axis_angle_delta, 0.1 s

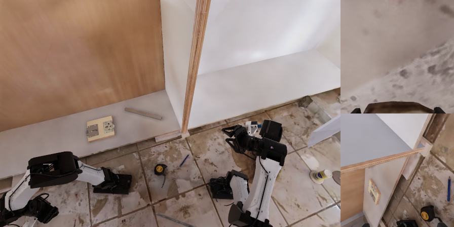R 166 -241 292, 56 56 -61, -43 -43 -79, 60. L -148 563 53, 1 -1 -100, 41 91 -1, 65. Camera -184 4 992, 54 1 -84, 4 -100 1

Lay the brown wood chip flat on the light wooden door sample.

right position: 0.0 0.0 0.0; rotation: -0.37 -0.49 0.79 0.1; gripper: 6.0
left position: 0.0 0.1 0.2; rotation: 0.86 -0.33 -0.39 0.5; gripper: 6.2
